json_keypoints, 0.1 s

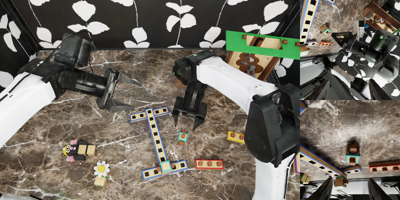R 285 -111 92, -36 11 -93, -29 -96 -1, 57. L 303 58 252, 5 -86 -51, 69 -34 64, 64. Camera 1 5 712, 53 1 -85, 0 -100 -1
{"right": {"points": [328.0, -124.4, 203.2, 296.4, -74.0, 92.2, 274.3, -147.7, 91.6]}, "left": {"points": [297.1, 161.0, 313.1, 331.7, 43.5, 279.1, 273.9, 72.0, 225.2]}}

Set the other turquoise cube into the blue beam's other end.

{"right": {"points": [326.1, -128.6, 199.1, 294.9, -77.3, 88.2, 270.8, -150.9, 88.0]}, "left": {"points": [297.4, 161.0, 313.2, 332.2, 43.2, 279.4, 273.4, 72.4, 224.8]}}
